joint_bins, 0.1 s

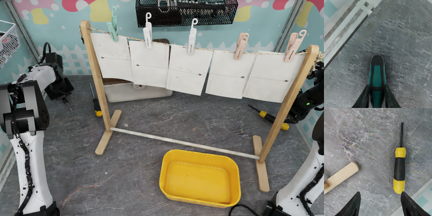R joints -31 109 91 -66 -19 -74, 354 -457 108, 24 24 -94, 69 -72 -1, 61. L joints 10 141 119 -42 -12 -26, 566 441 24, 38 28 -88, 62 -79 1, 24. Camera -124 2 698, 67 -2 -75, -3 -100 0

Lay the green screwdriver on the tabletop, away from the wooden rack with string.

128 128 128 128 128 128 169 128 128 127 128 128 128 0
